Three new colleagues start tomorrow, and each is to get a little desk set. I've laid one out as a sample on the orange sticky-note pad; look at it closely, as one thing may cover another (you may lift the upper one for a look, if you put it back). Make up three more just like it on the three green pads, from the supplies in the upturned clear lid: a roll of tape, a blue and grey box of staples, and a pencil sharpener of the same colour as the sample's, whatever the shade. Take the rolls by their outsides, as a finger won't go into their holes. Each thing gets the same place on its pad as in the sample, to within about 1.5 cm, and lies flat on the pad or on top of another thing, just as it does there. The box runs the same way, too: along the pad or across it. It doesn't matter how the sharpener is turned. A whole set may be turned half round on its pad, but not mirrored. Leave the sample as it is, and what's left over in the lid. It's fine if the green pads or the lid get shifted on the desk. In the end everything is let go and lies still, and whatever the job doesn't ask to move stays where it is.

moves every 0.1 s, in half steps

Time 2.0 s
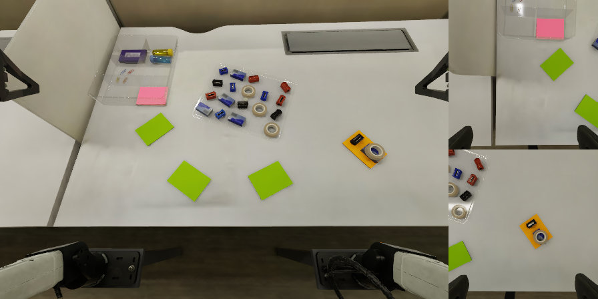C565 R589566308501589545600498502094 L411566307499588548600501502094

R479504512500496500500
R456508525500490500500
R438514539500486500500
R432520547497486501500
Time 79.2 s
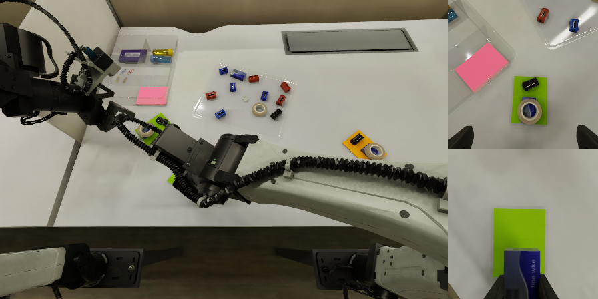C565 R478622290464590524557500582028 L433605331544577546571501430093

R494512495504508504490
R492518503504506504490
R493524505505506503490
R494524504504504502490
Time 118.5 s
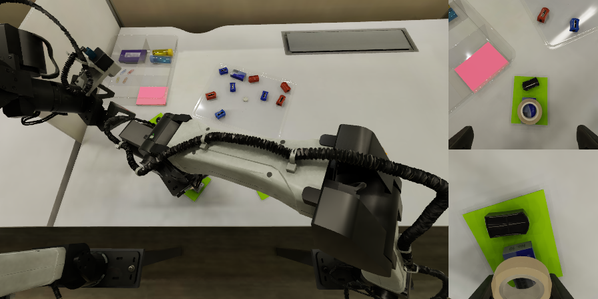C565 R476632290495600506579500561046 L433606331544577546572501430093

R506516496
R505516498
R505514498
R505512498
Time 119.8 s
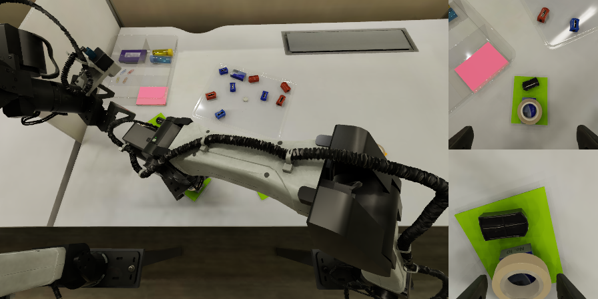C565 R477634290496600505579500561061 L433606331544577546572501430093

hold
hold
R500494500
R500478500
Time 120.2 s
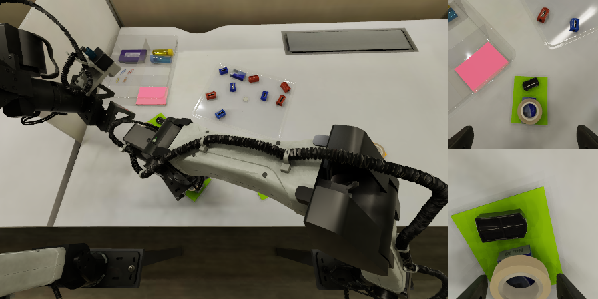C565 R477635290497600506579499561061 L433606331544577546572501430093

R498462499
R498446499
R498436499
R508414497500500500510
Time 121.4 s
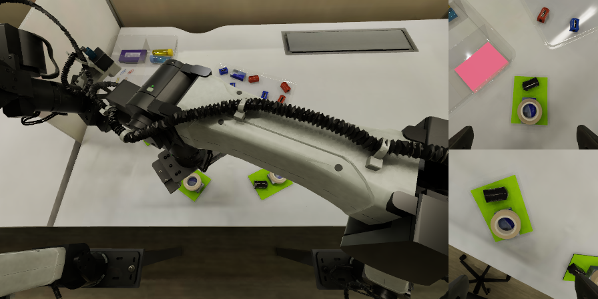C565 R484610291498600505580498560094 L433606331544577546572501430093

R534460499
R534458499
R532456498502496505500
R526458497502496505500
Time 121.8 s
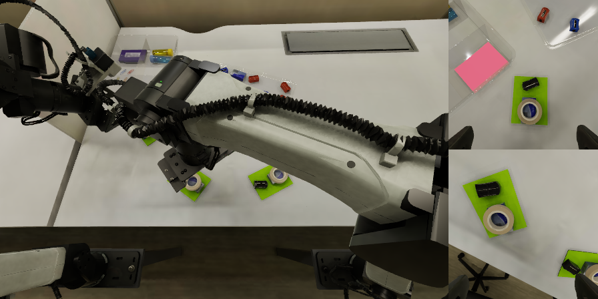C565 R486610292499600505580498560094 L433606331544577546572501430093

R520460496502496505500
R516464499502496505500
R516464499500496504500
R516466499
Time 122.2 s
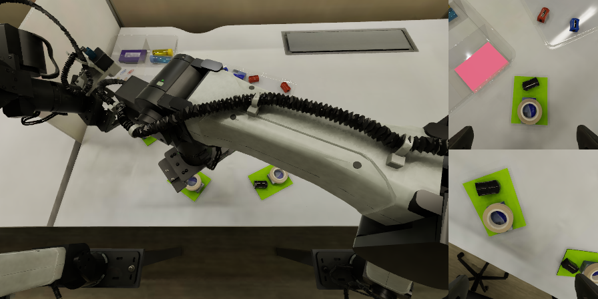C565 R487609291499600505579498561094 L433606331544577546572501430093

R516466499
R512466499502498505500
R506474496
R503490495
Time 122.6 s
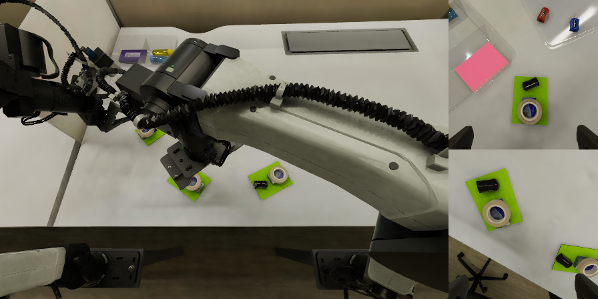C565 R489604292497600506579499561094 L433606331544577546572501430093

R497502496
R496506498
R496506498
R496506498
R496506498
R496506498
R496506498
R496504498
R498504499
R497504501
R497504501
R497504501
R499504502
R499504502
R499504502
R497504501
R497504501
R497504501
hold
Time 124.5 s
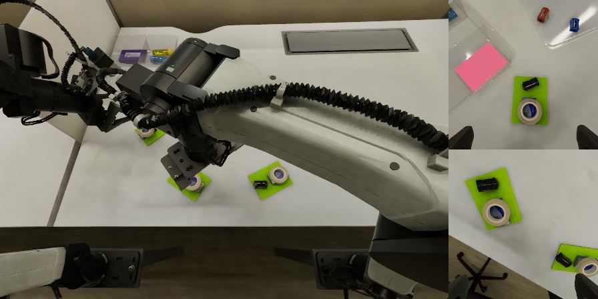C565 R489604292497600506579498561094 L433606331544577546572501430093

hold
hold
hold
hold
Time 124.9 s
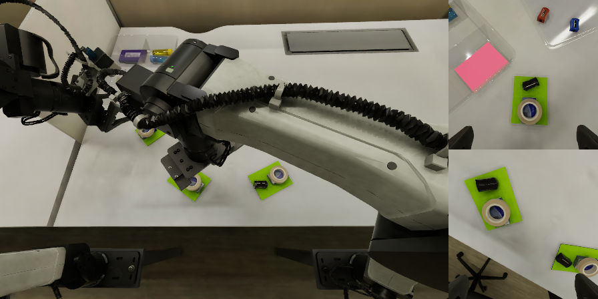C565 R489605292498600506579498561094 L433606331544577546572501430093

hold
hold
hold
hold
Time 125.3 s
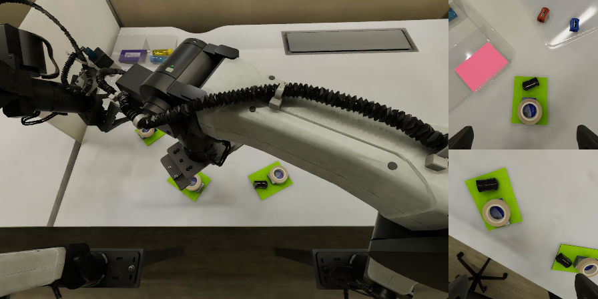C565 R489604292497600506579498561094 L433606331544577546572501430093

done
